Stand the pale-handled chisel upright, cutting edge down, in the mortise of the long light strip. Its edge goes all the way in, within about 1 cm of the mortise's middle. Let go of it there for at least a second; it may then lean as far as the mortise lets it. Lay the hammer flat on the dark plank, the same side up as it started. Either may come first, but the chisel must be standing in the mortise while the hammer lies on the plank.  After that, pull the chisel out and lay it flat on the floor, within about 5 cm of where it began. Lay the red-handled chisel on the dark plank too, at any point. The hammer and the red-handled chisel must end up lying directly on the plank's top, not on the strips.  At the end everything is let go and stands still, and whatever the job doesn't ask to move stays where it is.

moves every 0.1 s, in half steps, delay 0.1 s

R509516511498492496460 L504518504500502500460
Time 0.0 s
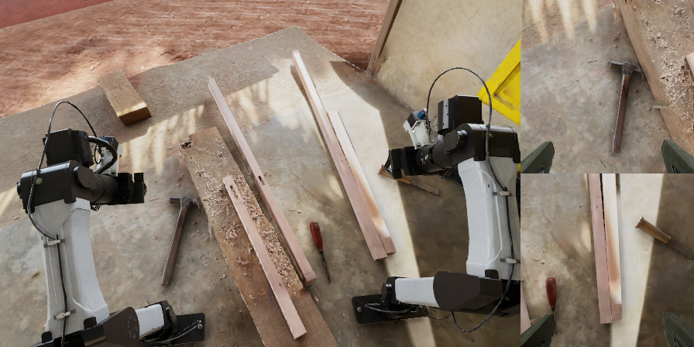C556 R589648355495590544600501510092 L416646337494588547600503507092

R518530522499484492460 L509538511498502500460
R528550537495472485478 L515560514498504500480
R532562542494464481500 L519566514498504500500
R525552533496464483500 L517550508
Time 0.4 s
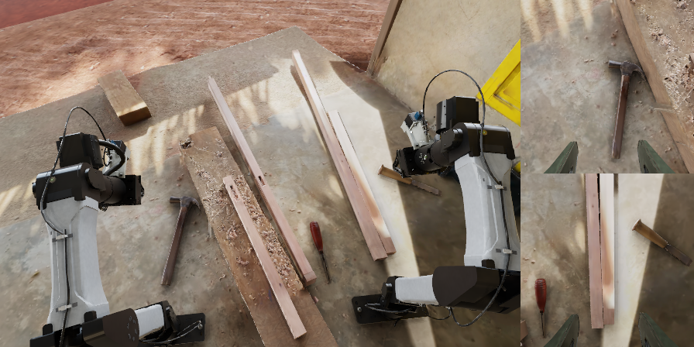C556 R593654359496590543599497516051 L417654340496589546600502505052

R525552533496462483500 L515550508500502500500
R528550537498460482500 L515554512
R525548535497464486500 L513548507500502500500
R525556533493462485500 L516552506
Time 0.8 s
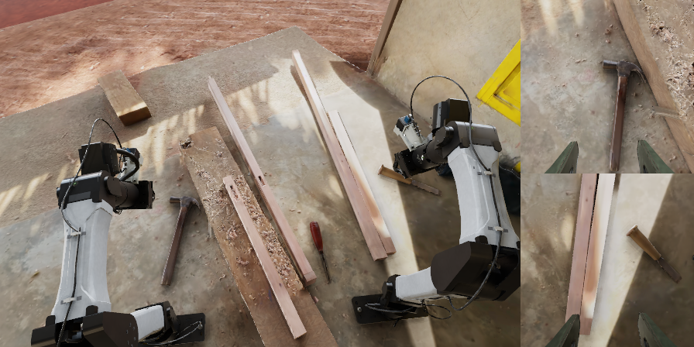C556 R598663365498592540594489532050 L419664343498589545600502502051

R528558537496460483500 L515554512500502500500
R525554535497464486500 L515552508
R527560533496464483500 L513554509498502500500
R529560535496462483500 L513560513
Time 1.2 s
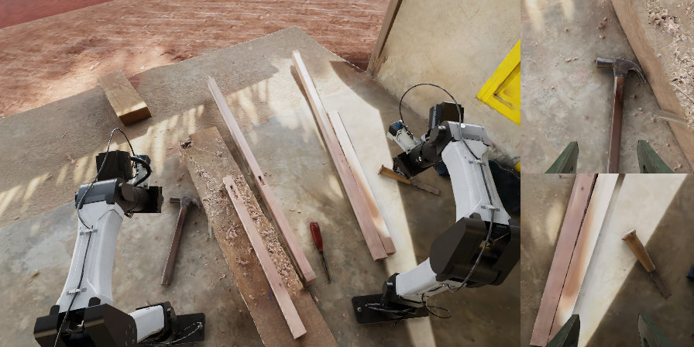C556 R602672371498593538587483547050 L422674345499590544600501500051

R529556531496464483500 L513560509
R531562531494464483500 L513566509494500499500
R535564536494464481500 L513568511494502499500
R533562534494466481500 L511566511
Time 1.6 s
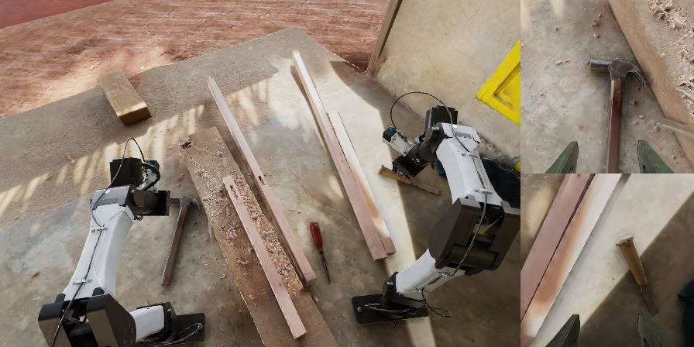C556 R606681378499593536576477561050 L424683348500589545600501498051

R535566532494466481500 L513568509
R535564532494466481500 L513564509496502500500
R535562530494466481500 L513562507
R526546519493474485500 L508546503
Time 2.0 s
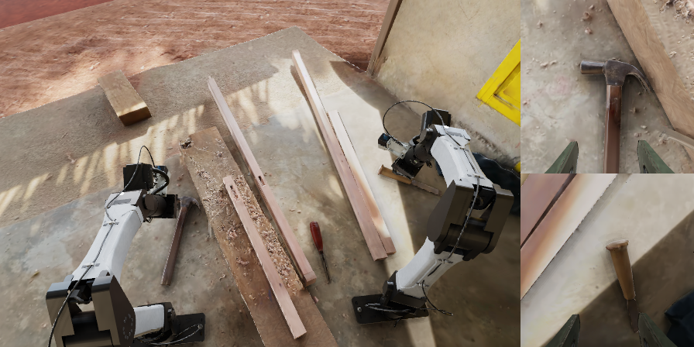C556 R611692384501594534563473573050 L426693350501590544600501496051

R522534516497478488500 L508538503
R522526520499480488500 L506532505498500500500
R522528520499482490500 L508534503
R520528516497486490500 L506532501
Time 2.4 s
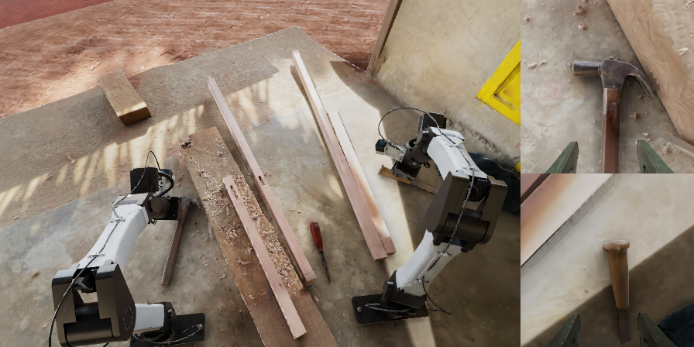C556 R614698387502595532553472580050 L427699351501590543600501495051

R520518518499488492500 L506526501
R518512518501490492500 L504522500
R518508520503490492500 L504522500
R518504520503490492500 L504522500496500500500
